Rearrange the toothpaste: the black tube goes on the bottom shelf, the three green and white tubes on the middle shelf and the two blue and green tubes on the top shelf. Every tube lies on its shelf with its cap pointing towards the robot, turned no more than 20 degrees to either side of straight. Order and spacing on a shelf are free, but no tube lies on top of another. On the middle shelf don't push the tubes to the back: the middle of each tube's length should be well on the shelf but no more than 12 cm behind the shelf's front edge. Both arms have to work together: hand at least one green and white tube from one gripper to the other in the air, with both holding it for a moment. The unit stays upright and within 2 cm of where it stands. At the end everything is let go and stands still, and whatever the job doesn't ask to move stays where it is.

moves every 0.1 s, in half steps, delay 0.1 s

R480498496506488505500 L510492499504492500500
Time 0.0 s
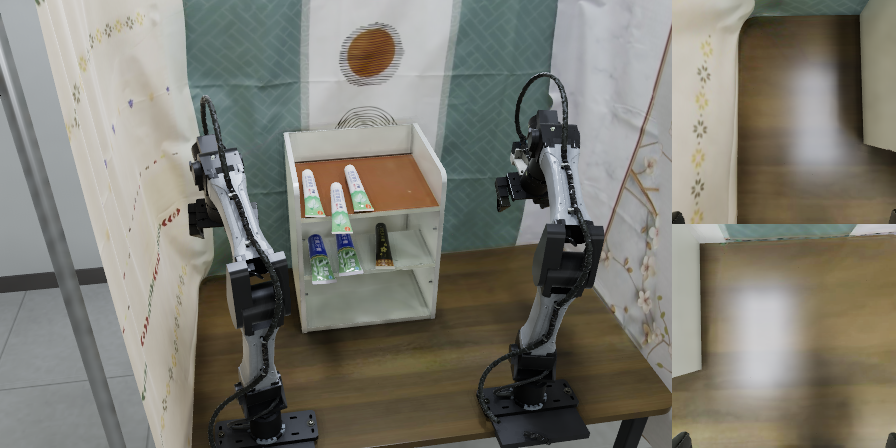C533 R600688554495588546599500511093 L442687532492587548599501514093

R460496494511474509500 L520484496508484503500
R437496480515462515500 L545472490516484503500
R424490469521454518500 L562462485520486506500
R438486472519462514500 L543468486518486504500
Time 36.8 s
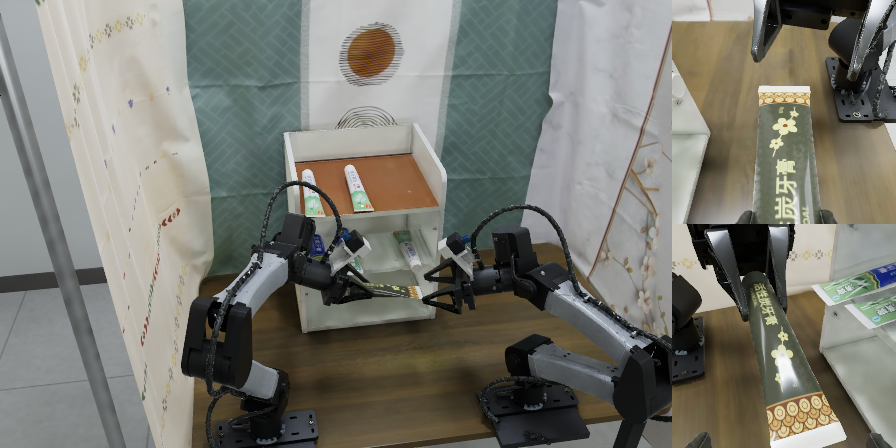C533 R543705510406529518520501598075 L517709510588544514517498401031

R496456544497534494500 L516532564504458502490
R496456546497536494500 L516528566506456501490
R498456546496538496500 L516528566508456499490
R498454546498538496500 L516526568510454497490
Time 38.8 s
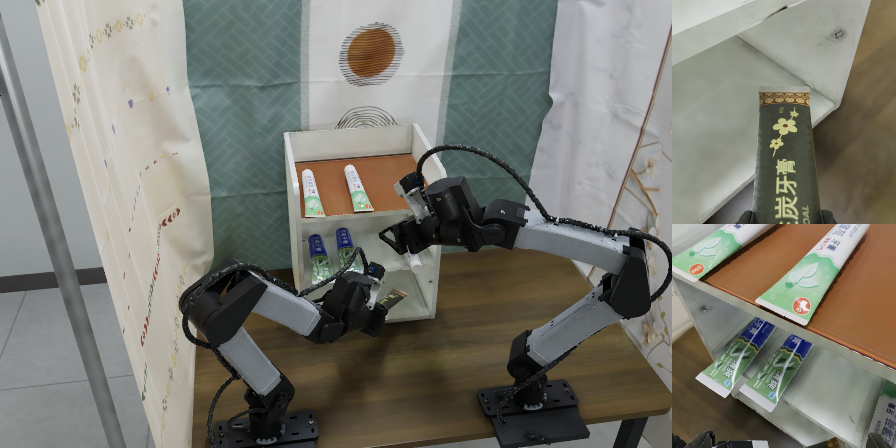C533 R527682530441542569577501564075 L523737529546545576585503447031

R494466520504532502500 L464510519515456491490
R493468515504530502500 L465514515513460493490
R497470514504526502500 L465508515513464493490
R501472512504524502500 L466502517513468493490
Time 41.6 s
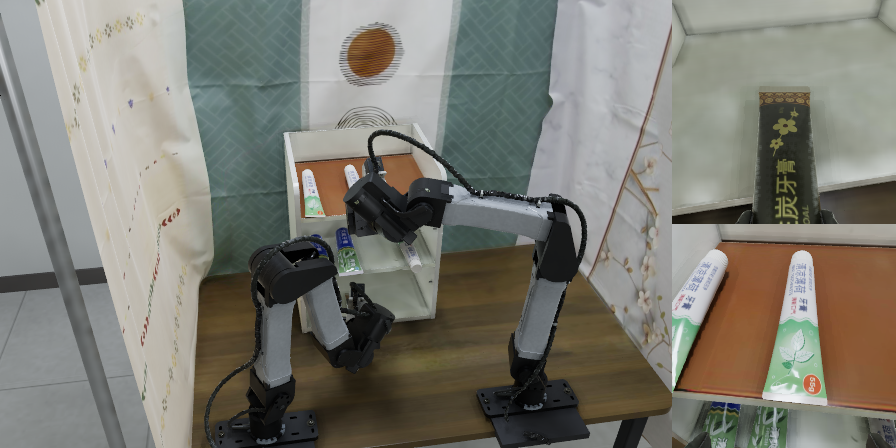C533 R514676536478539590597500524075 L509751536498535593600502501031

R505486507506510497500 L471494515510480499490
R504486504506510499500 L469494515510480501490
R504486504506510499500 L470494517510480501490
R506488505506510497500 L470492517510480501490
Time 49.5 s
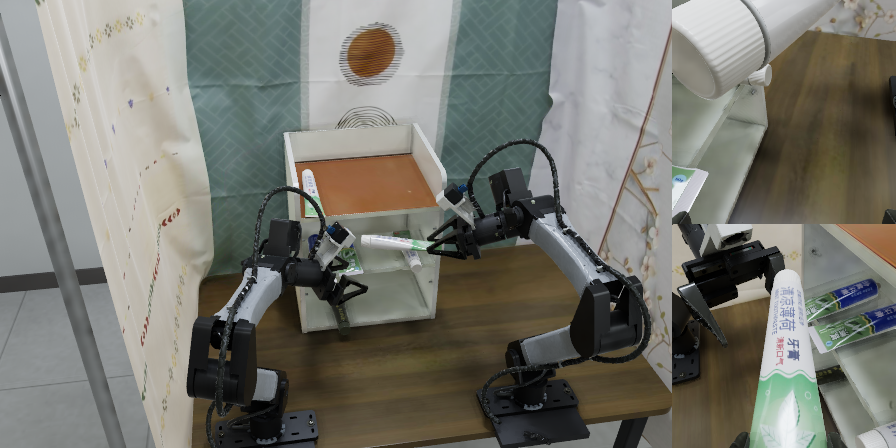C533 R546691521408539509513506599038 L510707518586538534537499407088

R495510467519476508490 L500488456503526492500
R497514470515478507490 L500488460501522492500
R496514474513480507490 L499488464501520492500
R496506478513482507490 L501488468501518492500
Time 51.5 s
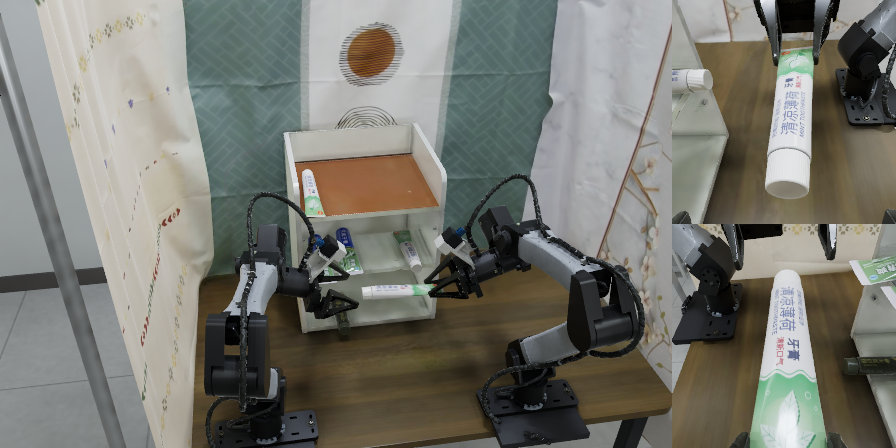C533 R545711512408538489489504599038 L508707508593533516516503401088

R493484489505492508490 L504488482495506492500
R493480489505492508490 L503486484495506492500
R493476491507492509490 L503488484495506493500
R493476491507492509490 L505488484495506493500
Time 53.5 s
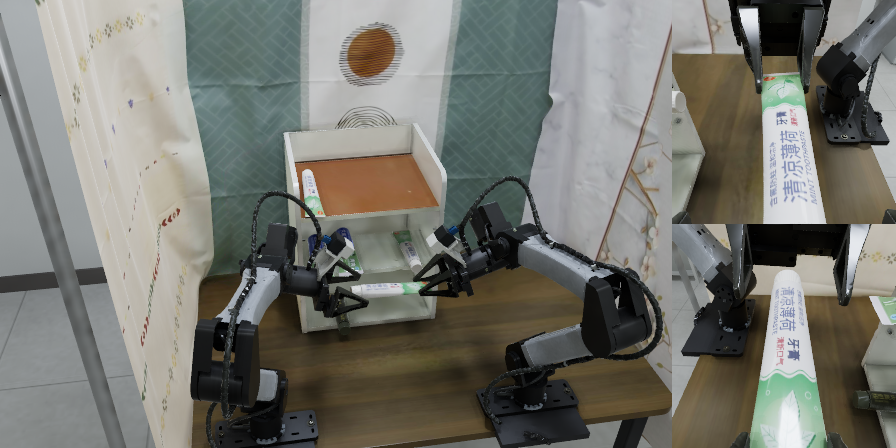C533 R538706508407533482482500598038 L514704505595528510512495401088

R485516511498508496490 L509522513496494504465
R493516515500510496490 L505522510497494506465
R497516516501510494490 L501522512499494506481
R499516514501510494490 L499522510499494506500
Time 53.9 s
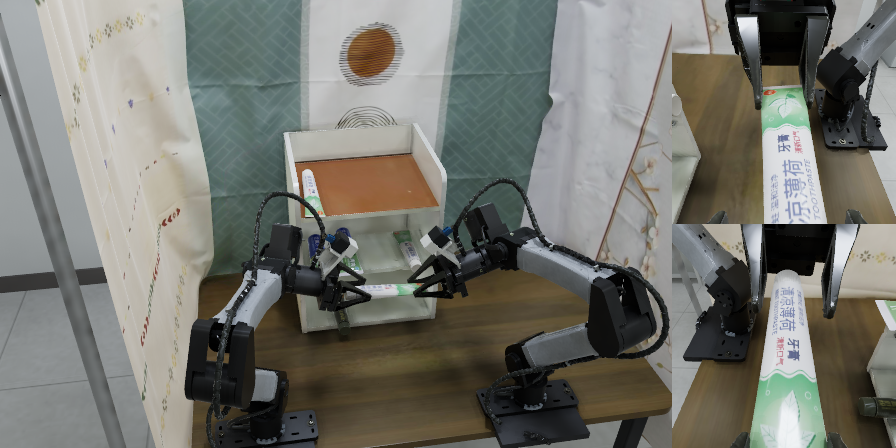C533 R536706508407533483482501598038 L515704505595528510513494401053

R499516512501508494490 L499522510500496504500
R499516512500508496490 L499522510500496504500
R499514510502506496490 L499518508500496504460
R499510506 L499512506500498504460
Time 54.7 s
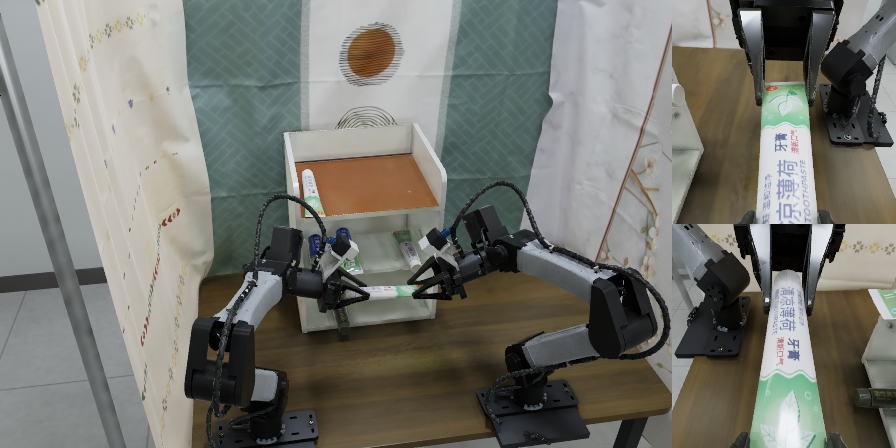C533 R536708509408535485485501599038 L515707506595530512514494401029

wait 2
R500500504500502500525
R500500504500502500525
R500500504500500500522
hold
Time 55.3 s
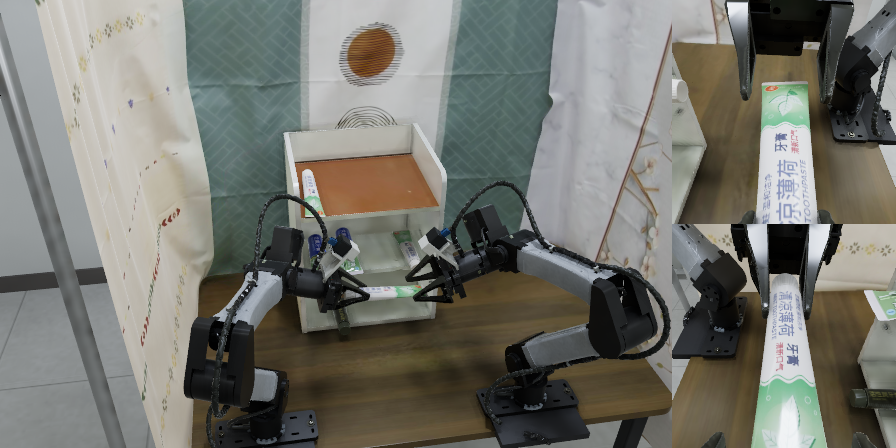C533 R536708510407535487486500599061 L515707507594532514516494402028

R502504498 L500496496
R502502496 L500496496
R516506483498492500514 L489500487496504498490
R531512471498486500514 L476506478492506499490
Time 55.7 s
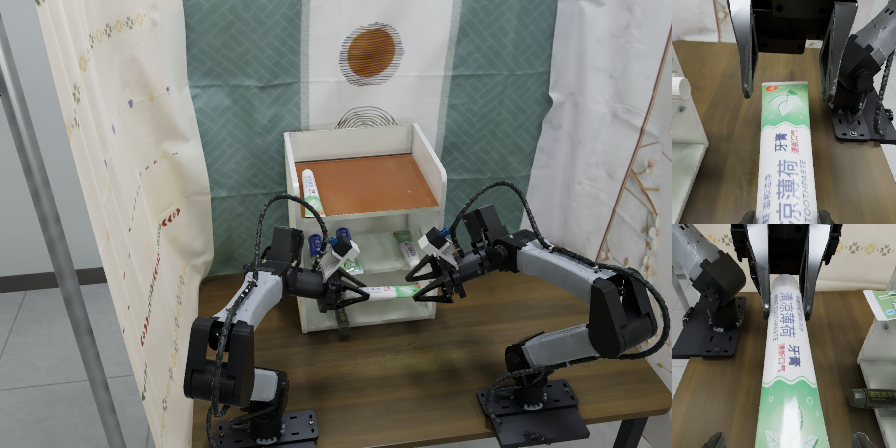C533 R537708510408536486485500599067 L515708507594532513516494402028

R542504498498498500508 L464496499494490503490
R546492526498510502500 L458480522497474506490
R539482534502514504500 L466460543503464506490
R532484525502512504500 L471454558505456508490
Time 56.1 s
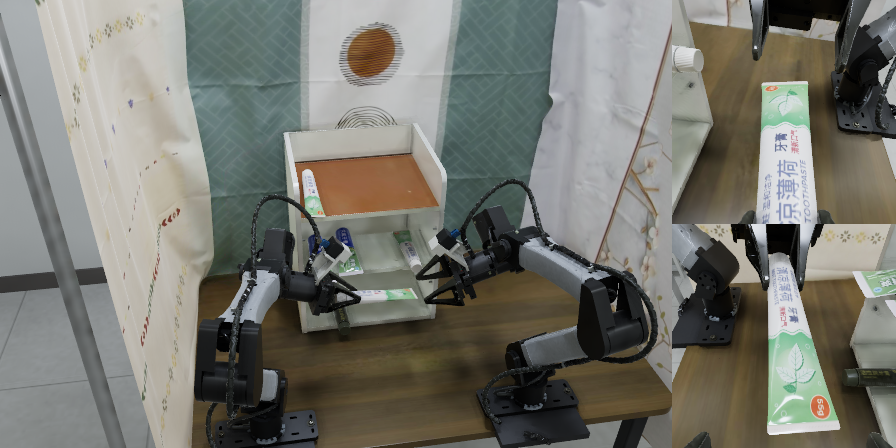C533 R544710515407537494494501600075 L509708510590536523529489405028

R525488510500508502500 L480450568507454509490
R523488508500510502500 L483448579507450509490
R519486508500510504500 L490446585507448507490
R519488508500510504500 L494448588508446505490
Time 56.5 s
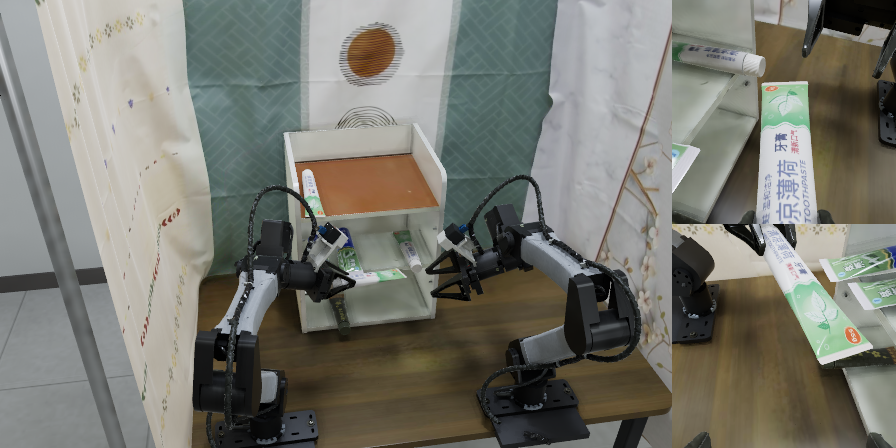C533 R548710518408538500500502600075 L507704517583540540546492412028

R518488506500508504495 L496450590510444503490
R516488503500508502495 L498448592512444503490
R516488503500508502500 L500448590514442501490
R516488503502510502500 L500446588516442499490
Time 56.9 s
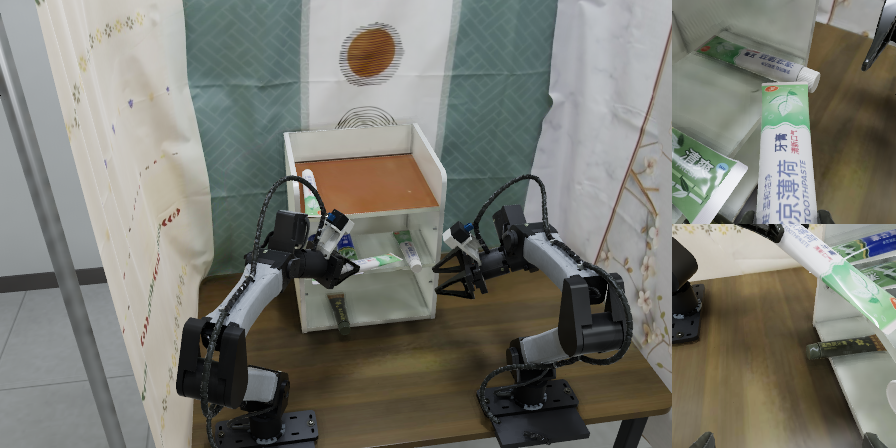C533 R551710520408539506508502600071 L510703528569545557566493425028

R516488505502510502500 L501448582516442497490
R516490505502510502500 L501448578516440497490
R516492505500510500500 L502446570518440496490
R518496506498510500500 L500444564521440494490
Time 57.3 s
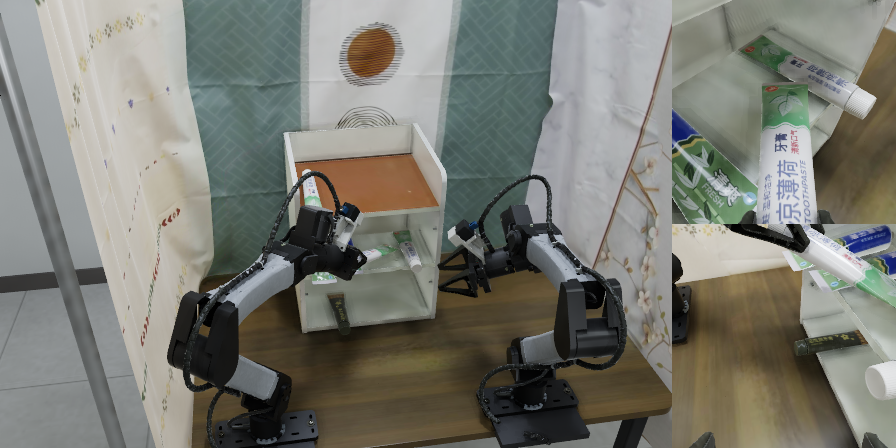C533 R553710522409539512513501599071 L514704534556548568579496438028

R518496504500510500500 L497448554523440492490
R518496506500512500500 L496448548523440492490
R516496503500512500500 L496450540523440490490
R516498503500512498500 L497450536523440490490
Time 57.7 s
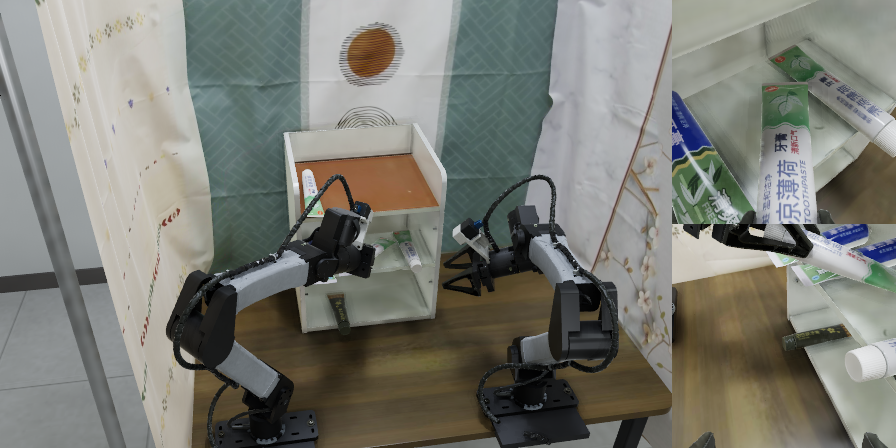C533 R556709524409539518519500598071 L517705538539547579590500456028

R518502506496512498500 L495452532523440488490
R518504506494512497500 L496456528523440488490
R518504506494512497500 L500462522523448488490
R516502503496510498500 L504468518521456490490
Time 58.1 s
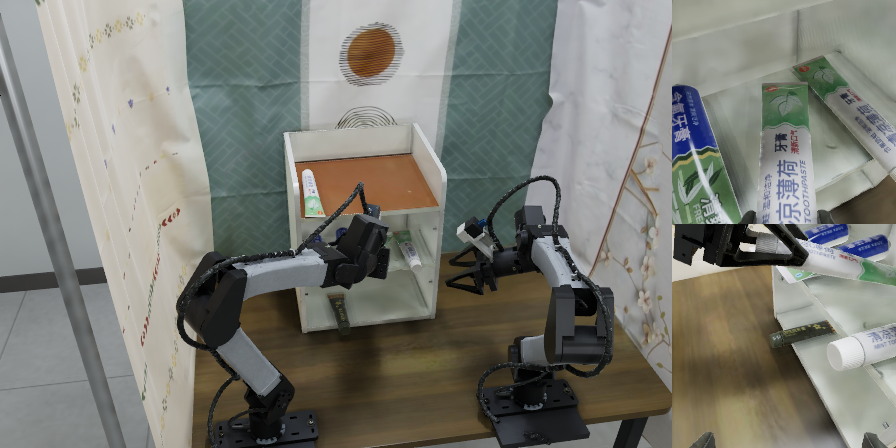C533 R558710525411539523525500597071 L521706539521543588597503475028

R514502503496510500500 L503468516519460490490
R512502501498508500500 L500466518519462490490
R510500501498506500500 L499468516519466490490
R508502499498506498500 L497472516517468491490
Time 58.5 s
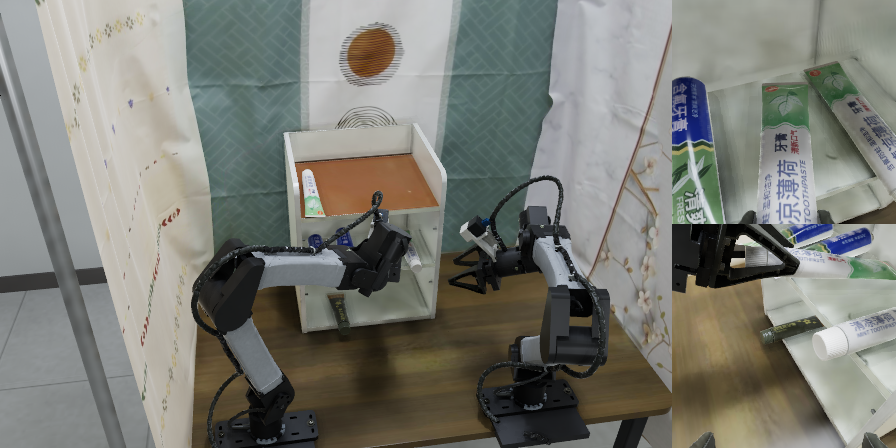C533 R560710526412540527530500595071 L523708540510540591599503488028

R508502499498506498500 L497476516517470491490
R508502499498506498500 L501476516515472493490
R510502499498506500500 L499478514515474493490
R508504499496506500500 L499480514514476495490
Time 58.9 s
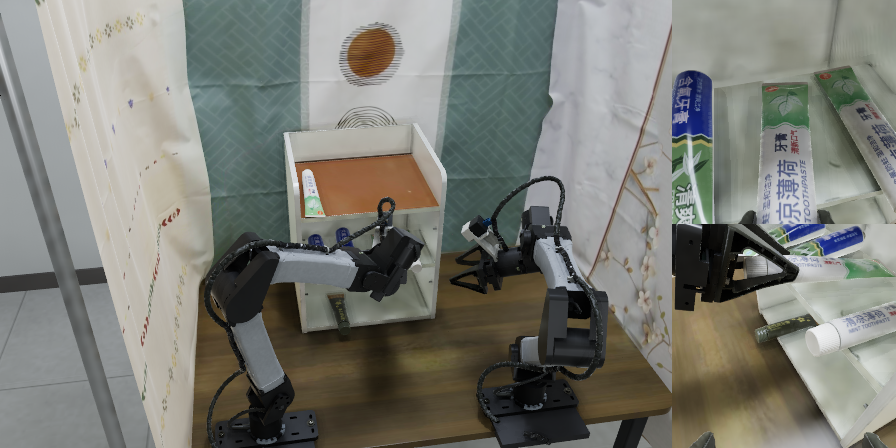C533 R561710527413540530532500595071 L525710541502538593600503497028

R508504499496504500500 L497484514514476495490
R506504499 L499484514514478497490
R506502499496504500500 L501484514512480497490
R504500496 L503480514512480495490
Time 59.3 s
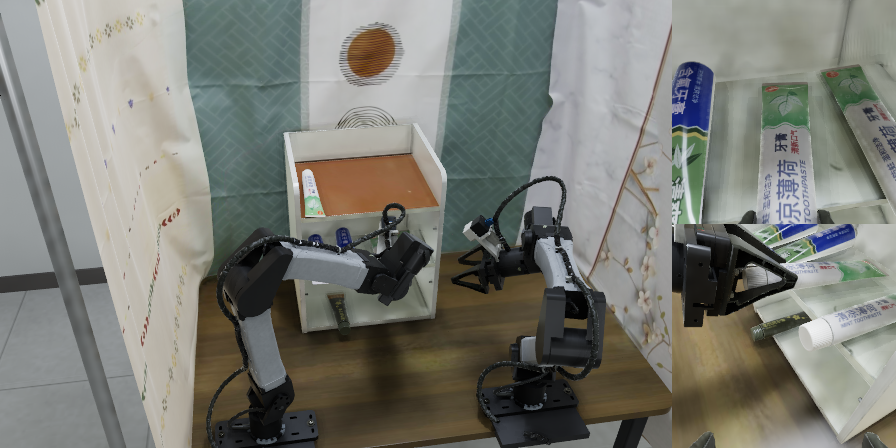C533 R562710527414541531534500594071 L526713542496536593600503504028

R504500496 L501480512512482495490
R506500499498504500500 L501482512512482499490
R506500499 L499488510512484501490
R504500496 L499486512512484501490
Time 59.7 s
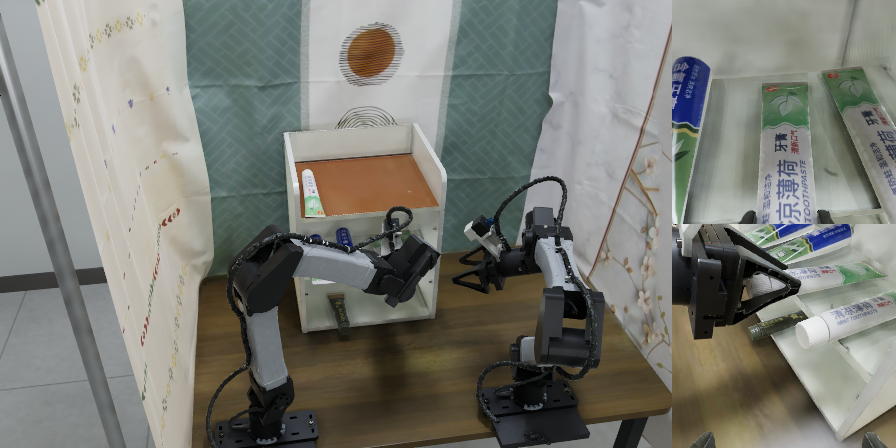C533 R563710528415541532535500594071 L527715543492535593600502508028

R502500496 L495482510510486501490
R502500496 L495476508510488499490
R502500496 L493472507510490499490
R502498496 L492474505510490501490
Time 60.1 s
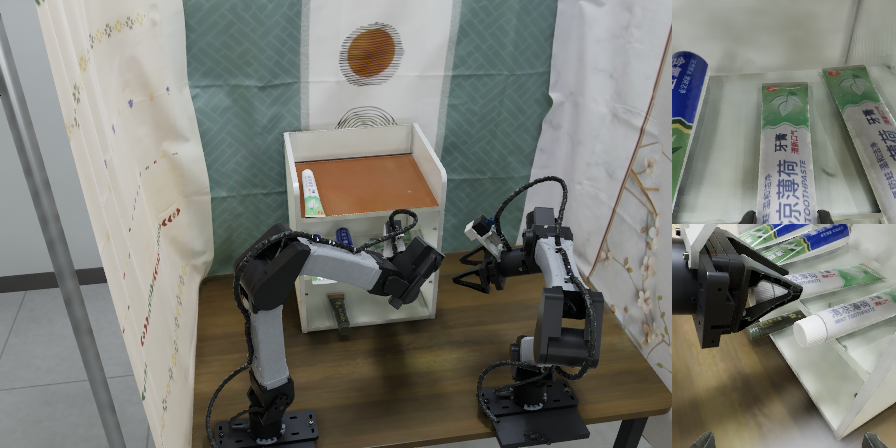C533 R563710528415541533536500593071 L528715543491535593600502509028

R500498496 L492476505510490501490
R500498498 L492476505510490501490
L493480505508492501490
L496486504506494503490
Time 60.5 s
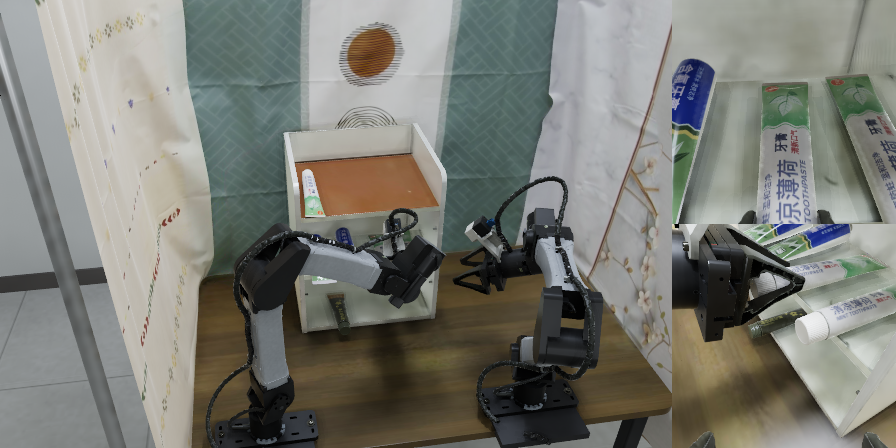C533 R563710527415541532536501593071 L527713544488532594599501512028

L498494502
hold
R500496500
R500496500
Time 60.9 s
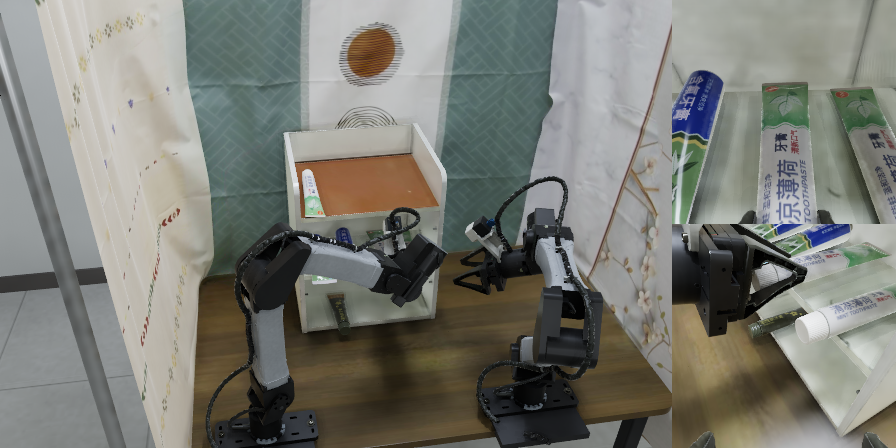C533 R563710527415541532536501593071 L527712544486530594599501514028

hold
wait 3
L503504516
L503508532502504500490
L501516534502502502490
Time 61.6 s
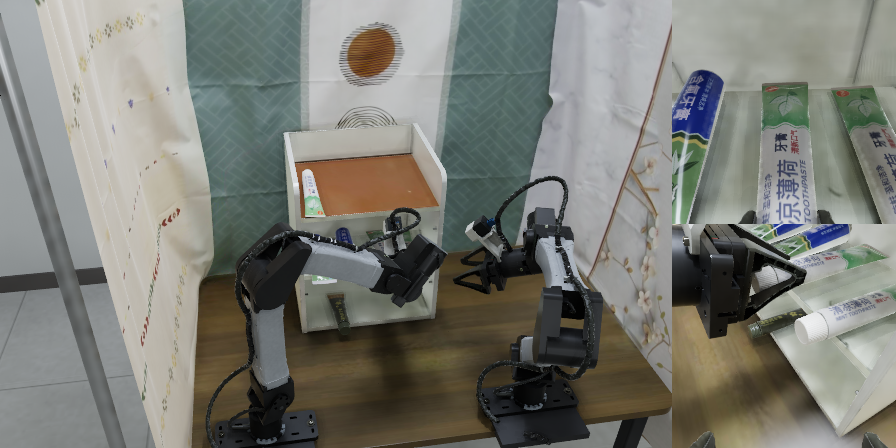C533 R564710527415541532536501593071 L527712545486530594599503514028

L495520532
L496522518
L497522510
L499518506496504502523
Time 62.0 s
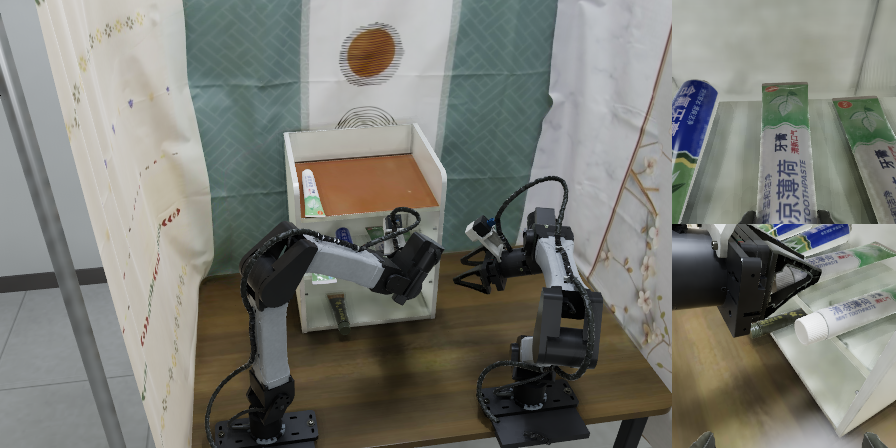C533 R564710527415541532536501593071 L527713548486528595599502514028

L498518504496504502523
L496518504496504502520
L496518504496504502500
L496518502496502504500
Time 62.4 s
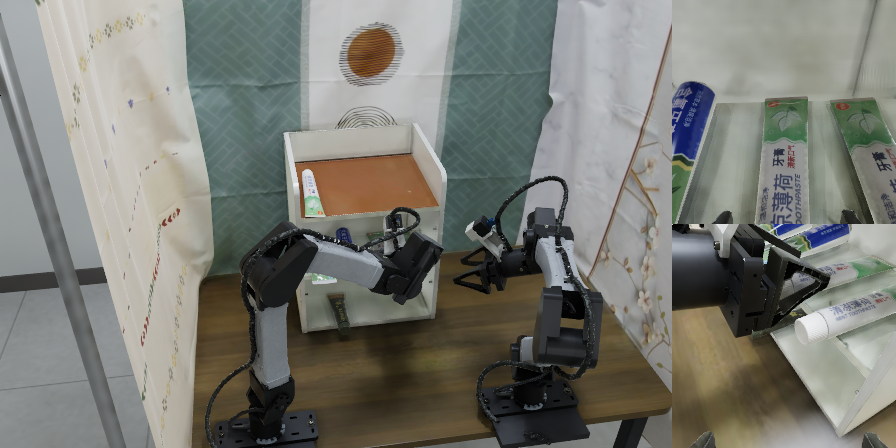C533 R564710527415541532536501593071 L527713549486528595599502514050

L498512500
L493506471496498504500
L481502442493492507500
L479500444495492508500
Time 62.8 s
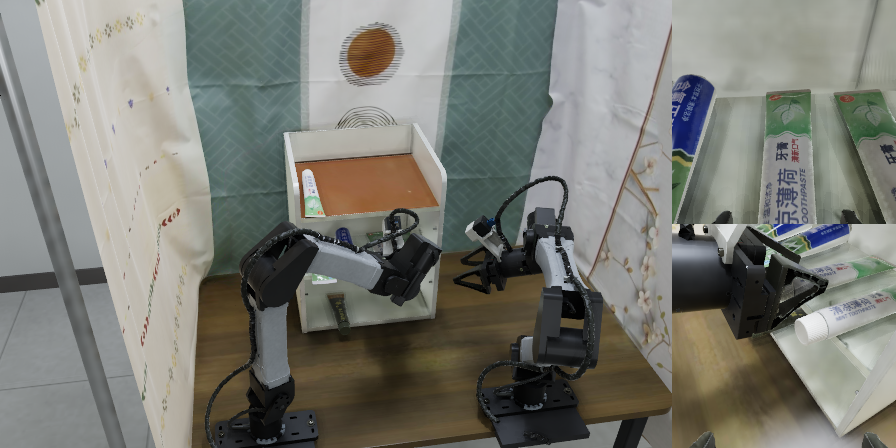C533 R564710527415541532536501593071 L526716547486531594599505513050

R498500500 L479482442499490506500
R496500500 L477466448504488502500
R486500495500496500500 L478448434504492496500
R479500492500492500500 L481436420503498490500
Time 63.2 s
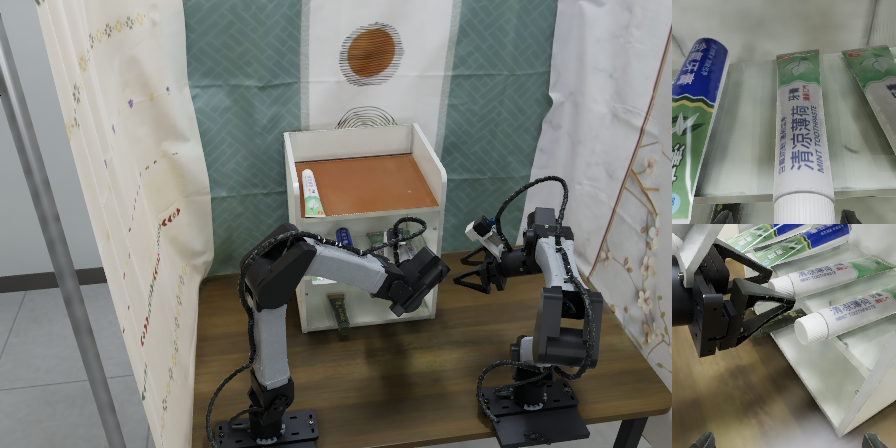C533 R563710527415541532535500593071 L526717538484534592599510514050

R481502492498492500500 L478438436503498488500
R483508492496494500500 L460450456503494490500
R483510490496494498500 L442466475501490494500
R479512488496492498500 L432478480498490498527
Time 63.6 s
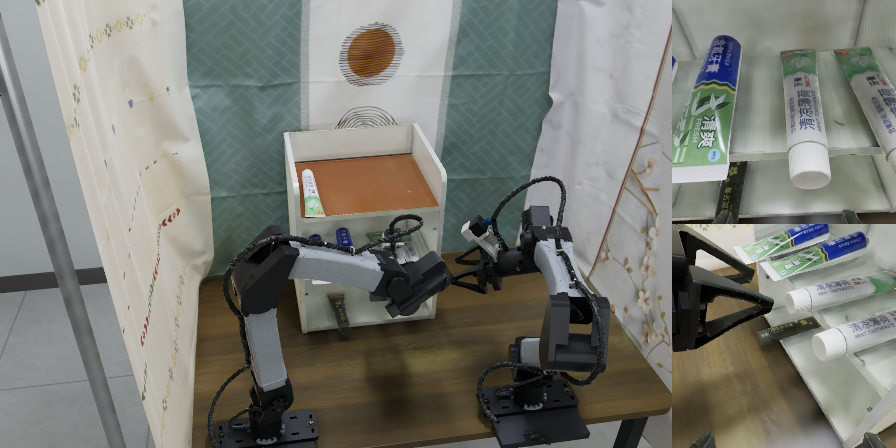C533 R560708525412540527529499596071 L523711530487537592599504513050

R481514490496492498500 L427486482494492497527
R483516492494494497500 L428498480492492499514
R483520492494494497500 L427504482490492501500
R483520490494494495500 L431504482490492501500
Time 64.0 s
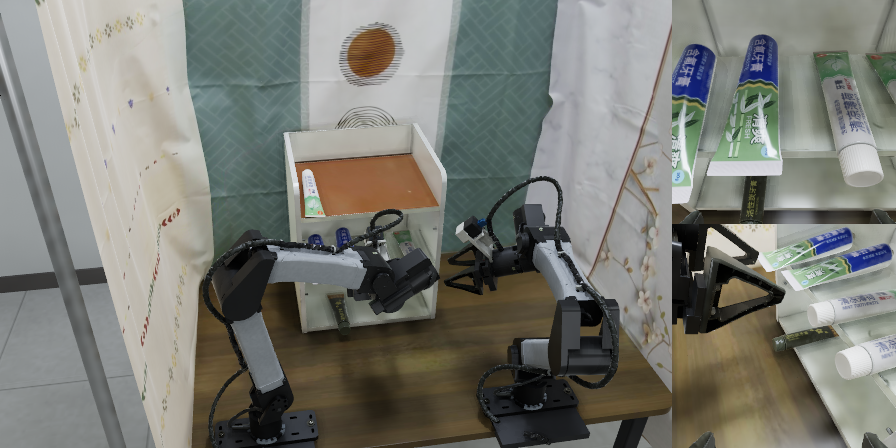C533 R556707522410539521522498598071 L513710527485540590599501516076

R483520490494494495500 L433504484492492499500
R489520493494496495500 L445500485494494499500
R492520497494498495500 L455502486494494499500
R494520499 L463502487494496501500
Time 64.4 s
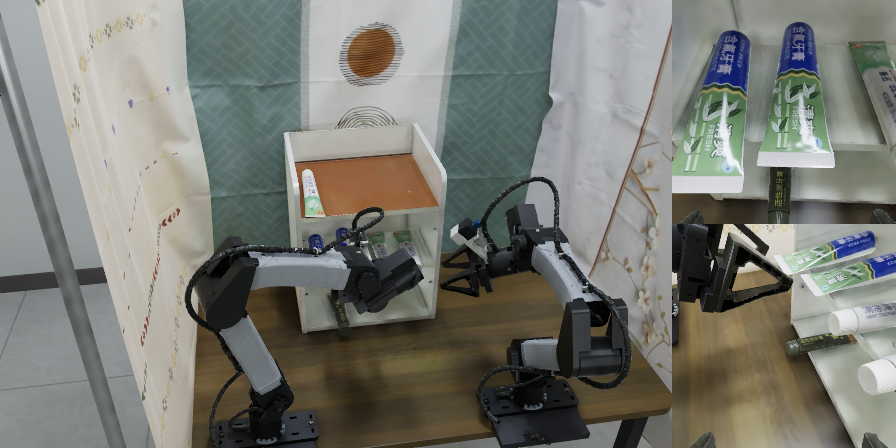C533 R554707520410539517518498598071 L507711526484543589598500518076

R494520499496500496500 L463504489494494501500
R494520499496498496500 L461504489496494502500
R494520499 L461502489496494502500
R492520497 L463502487496496502500
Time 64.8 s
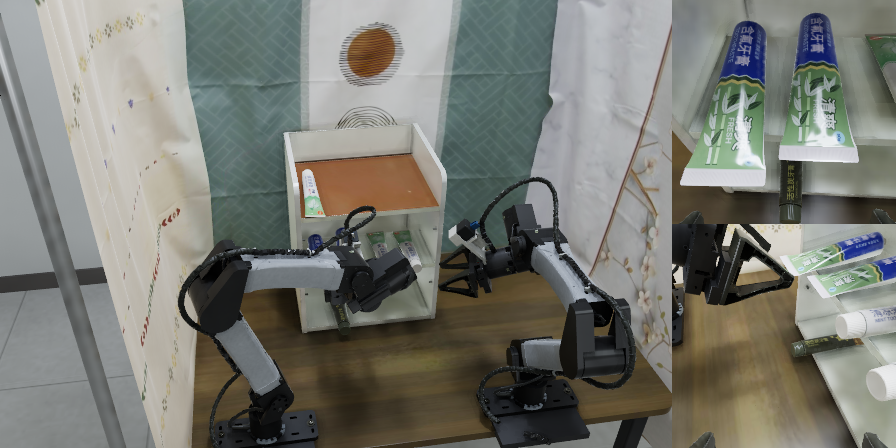C533 R552707519409539515515498599071 L503712525482545587598500520076

R492520497496498496500 L463500489496496502500
R494520499 L463500489496494502500
R494518501496500496500 L465500489496494502500
R494520501 L467502489
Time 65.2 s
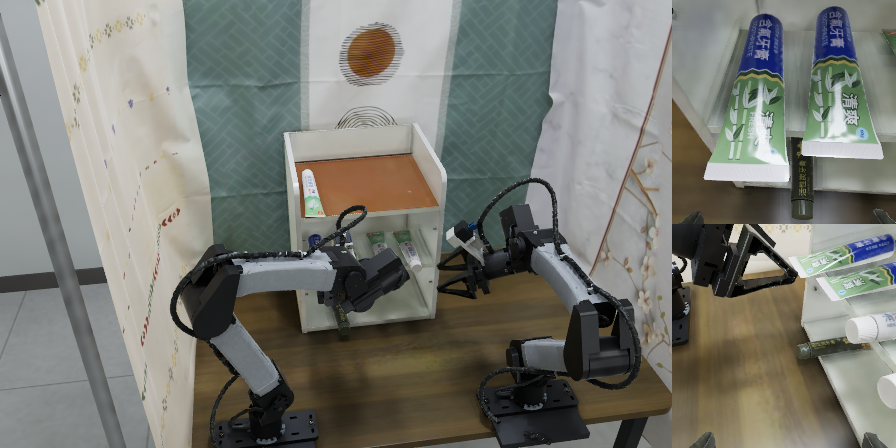C533 R551707518409539513513498599071 L500712524482547586598500521076

R494520499494500495500 L467502489
R494520499496500496500 L467500489498496500500
R494520499 L467500489
R496520502 L475498492
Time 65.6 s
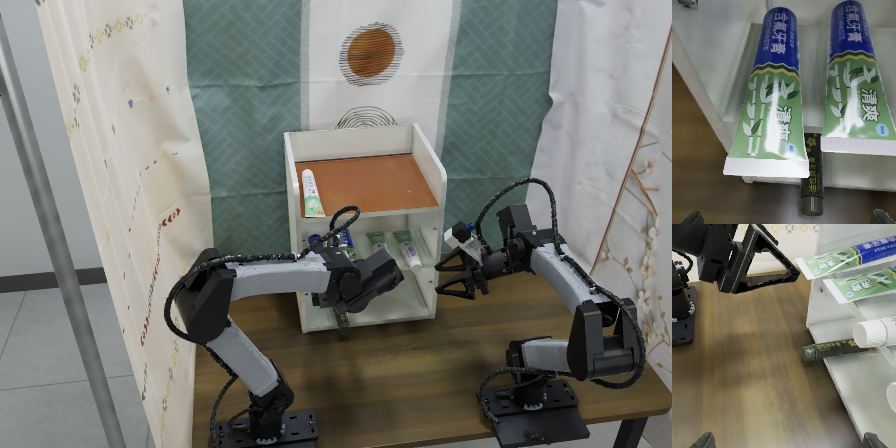C533 R550708517409539510510498599071 L497713523481549585598499522076

R500518504 L481500492
R501518506496502496500 L484498495
R501518506 L486498495
R501516506 L486498495
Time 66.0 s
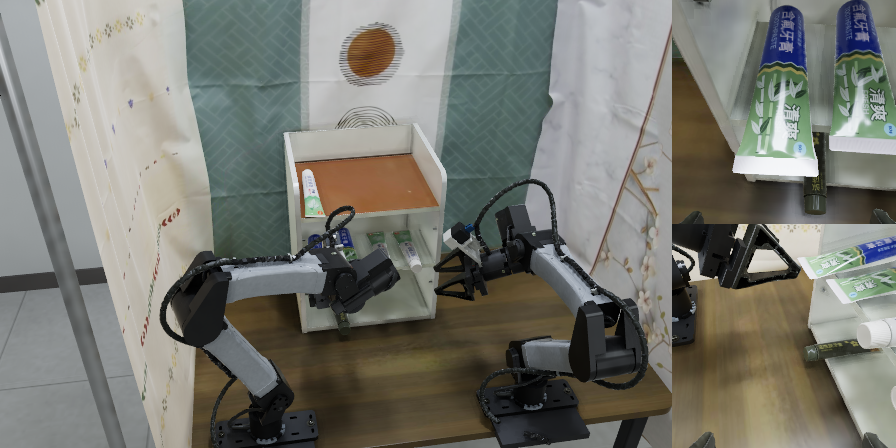C533 R550708517409540510511499599071 L496713523482549585598499522076

R500512504 L484498495
R500506502 L488498497
L490498497
L494498499
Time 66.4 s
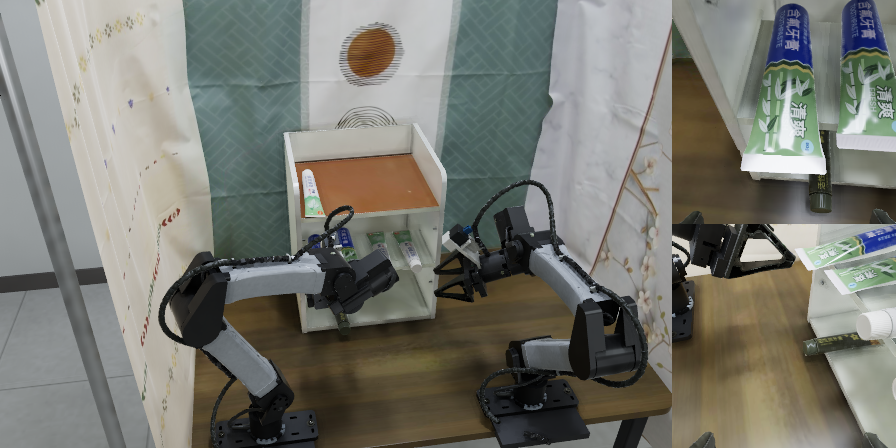C533 R550710517410541511511499599071 L495713522480549585597500522076

L496498500
hold
hold
hold
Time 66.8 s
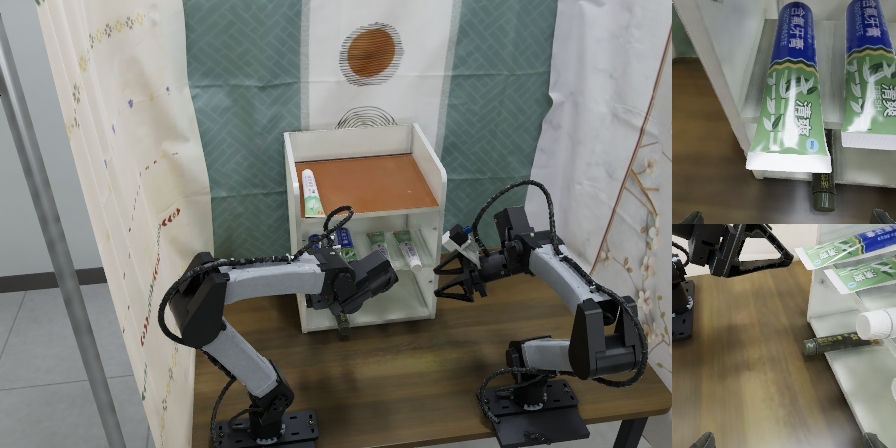C533 R550710517410541511511500599071 L494713522480549585597500523076

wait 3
L506502523492504499491
L510506541486512497491
L505506555482510494494
L507504557485512491500
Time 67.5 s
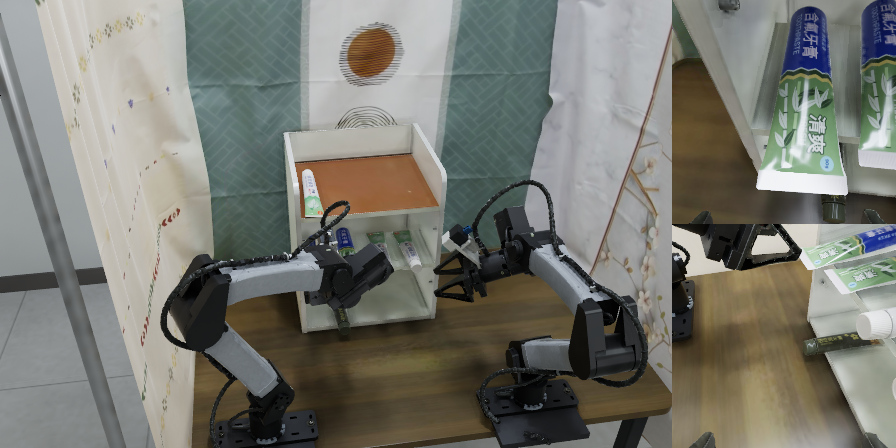C533 R550710517410541511511500599071 L491713527477552582597502526068

L510508549489512493500
L514510543491512493500
L523518532495512493500
L524526526495512493500
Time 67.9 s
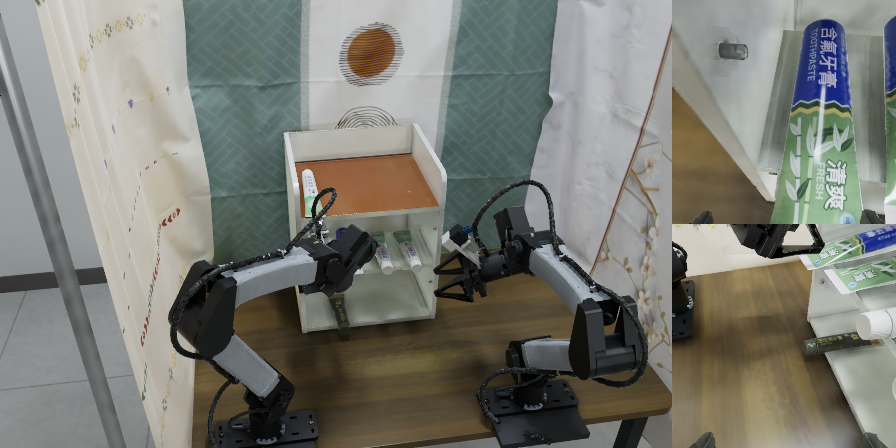C533 R550710517410541511511500599071 L488714533477556580596501527068

L521532518494510495500
L513532515494508497500
L515522511496508496500
L515516509496508496500
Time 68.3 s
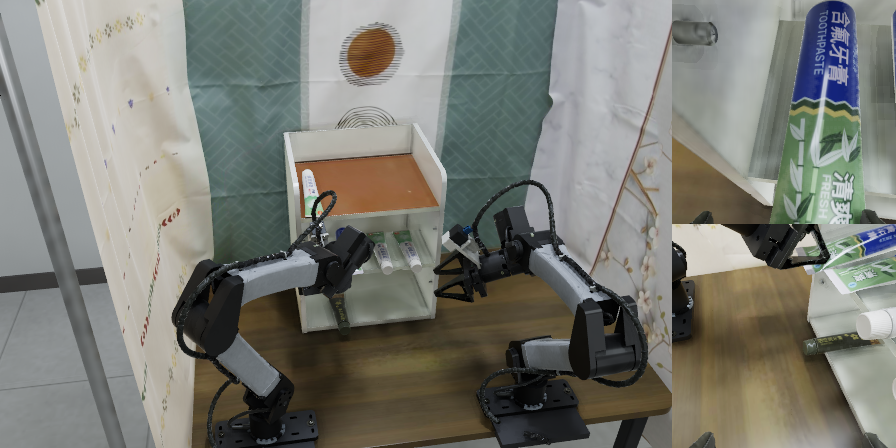C533 R550710517410541511511500599071 L488717535478556580597501526067

L516516503494508497460
L514514501494508499460
L512516501494508499460
L510518499492508501471
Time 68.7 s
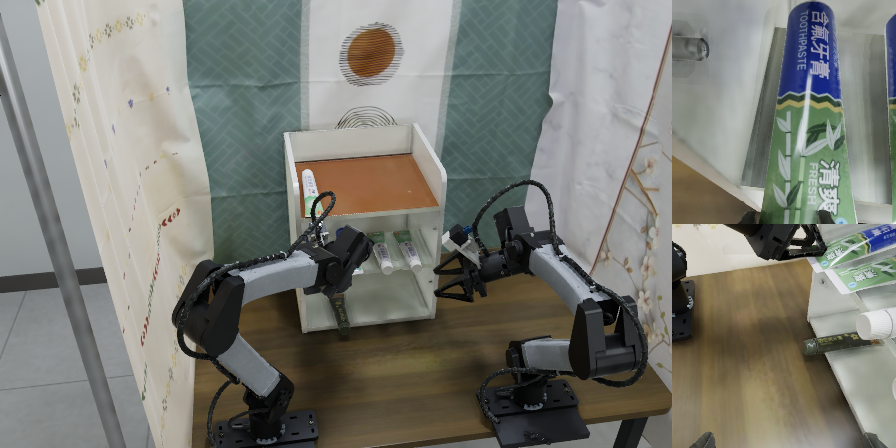C533 R550710517410541511511500599071 L489717536479555580597500526018

L510516499492506499482
L510510501494504499500
L508510499496504500500
L506508499
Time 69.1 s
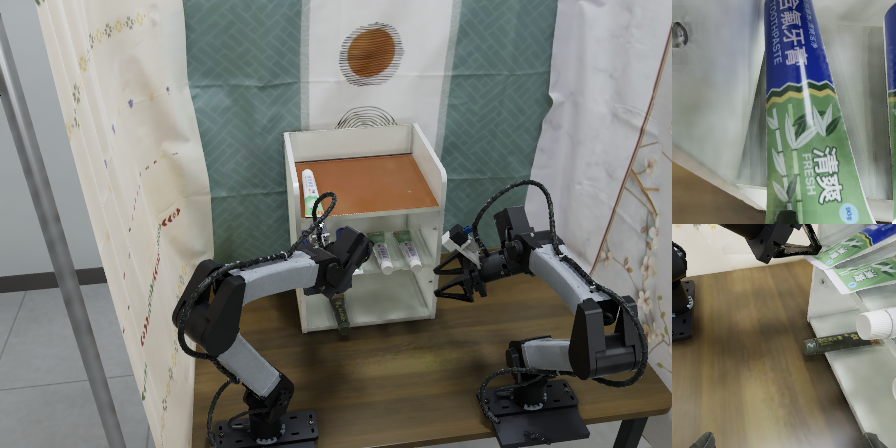C533 R550710517410541511511500599071 L489718536479556580597501524000

L507496493
L509490487
L510482483
L508476483
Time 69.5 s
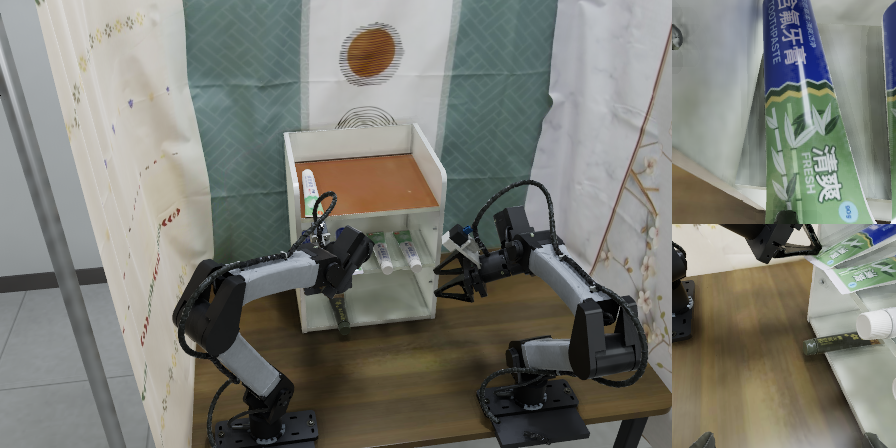C533 R550710517410541511511500599071 L490718535480558579597502523000

L505472484
L503468490504498496500
L505462492507496495500
L507456495509496493500
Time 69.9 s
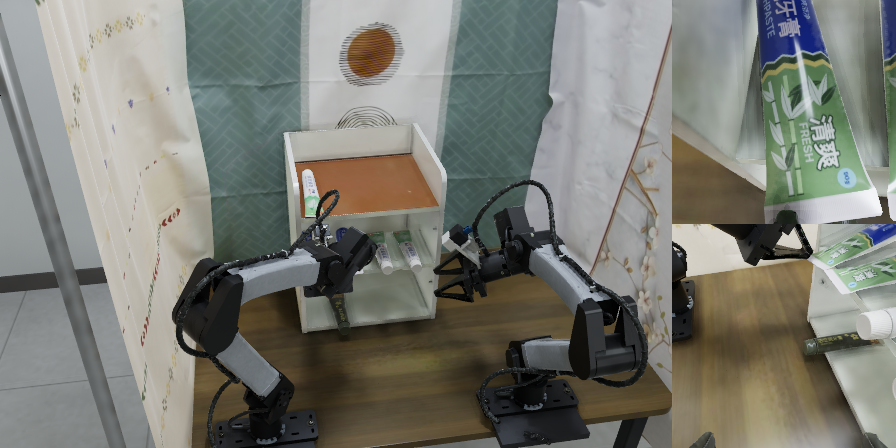C533 R550710517410541511511500599071 L490718532480561577598505521000

L507454495511496493500
L504458498511494493500
L502464500513494493500
L502464504513494493500
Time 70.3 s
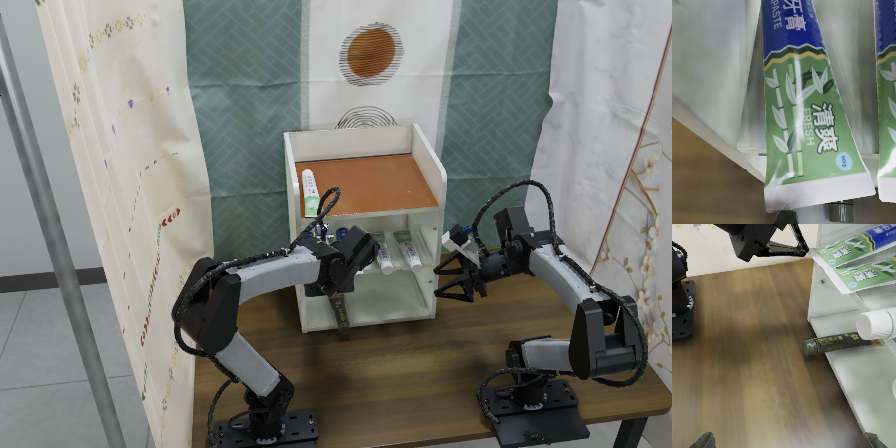C533 R550710517410541510511500599071 L491717531480562576598505521000

L501464506515494493500
L501464508515496493500
L501462508515496493500
L501464508515496493500
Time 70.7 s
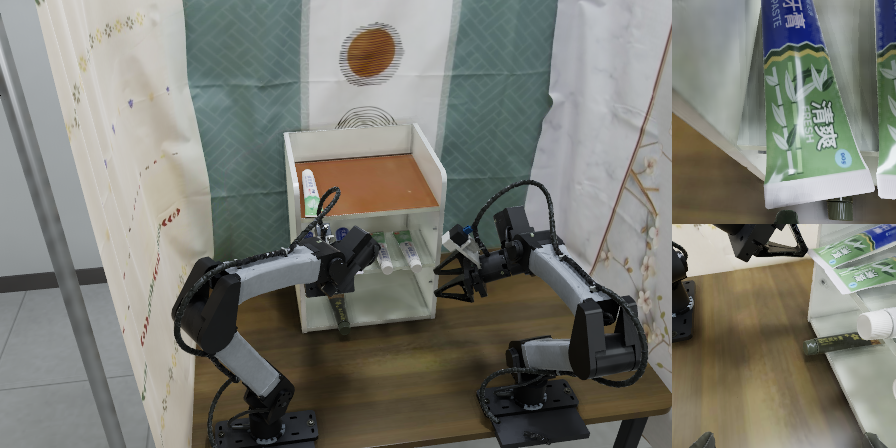C533 R550710517410541510511500599071 L491717531481562576598505521000

L499468508512496495500
L497480506508496497500
L498492504
hold
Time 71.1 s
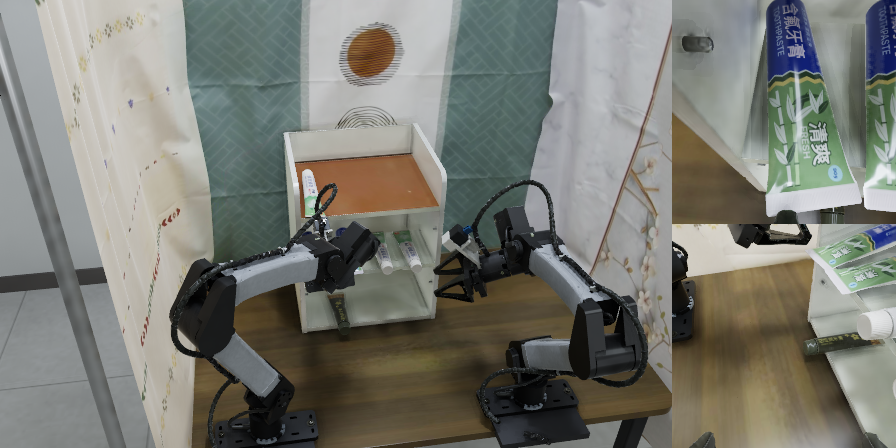C533 R550710517410541510511500599071 L491713531481558579597501523000

hold
hold
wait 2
R503500506500504500500 L503500484
R505500512500510500500 L505498470496502502500
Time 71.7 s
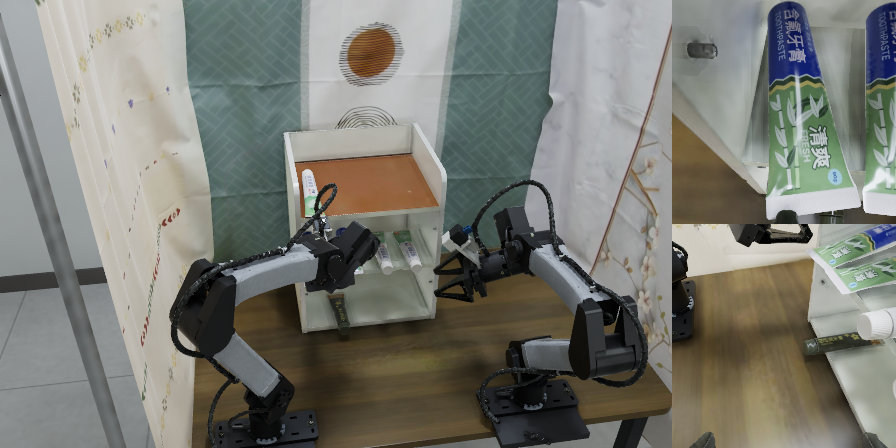C533 R550710517410541510511500599071 L491713531481558579597500523000

R509500517500514500500 L517496467496506500500
R512500521500516500500 L522494474496508500500
R516504524500518498500 L522498484494506501500
R516506524502518498500 L519500492494504503500
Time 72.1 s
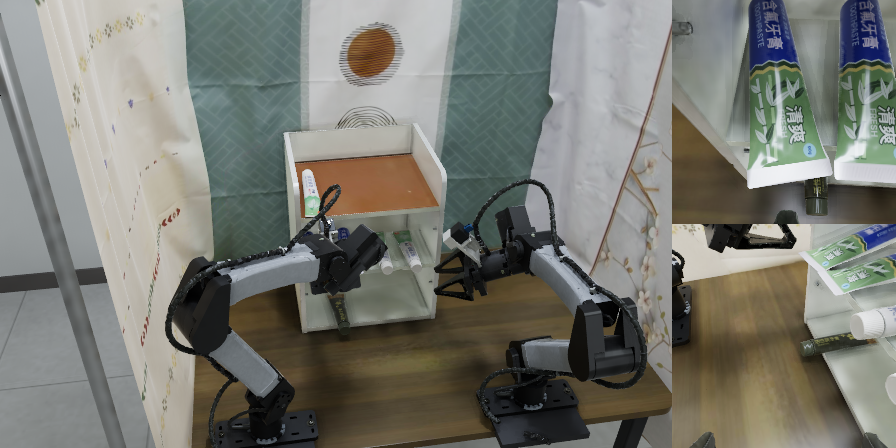C533 R551709518410540514516501599071 L496711528486558580598498518000

R514508523502518498500 L518506498492502505514
R516508524502518496500 L518508498492504505506
R516508525502518496500 L518510498492504503500
R516506527502518496500 L520510496490504503500
